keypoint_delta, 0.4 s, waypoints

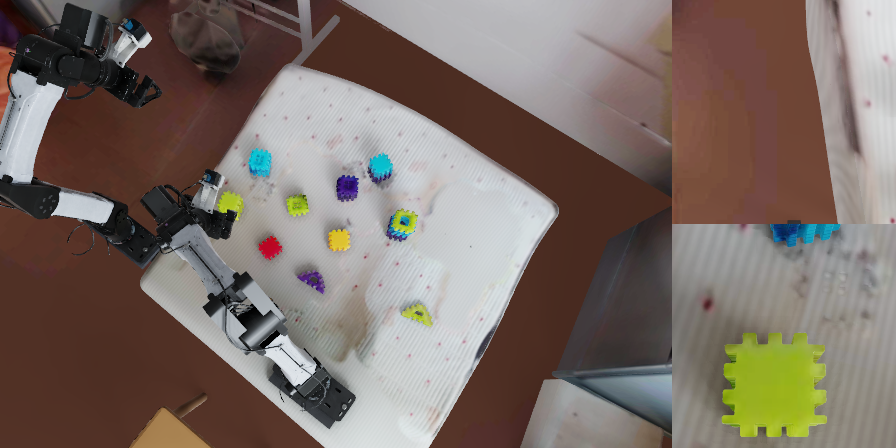R -283 1118 396, 21 80 56, 94 0 -35, 81. L -420 919 616, 29 87 39, 80 0 -60, 94. Camera 1234, 0 95 31, 100 0 0

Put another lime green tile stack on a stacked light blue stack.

R500547535506495509513491501 L500500500504500497497500503
